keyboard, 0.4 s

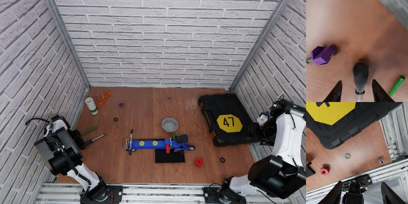R 500 671 312, 1 100 2, 90 0 -44, 60. L -401 854 360, 13 99 7, -57 2 82, 46. Camera 891, 1 78 63, 100 -2 0

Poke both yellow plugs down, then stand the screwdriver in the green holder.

R> x1 L> d1 f11 w1 x1
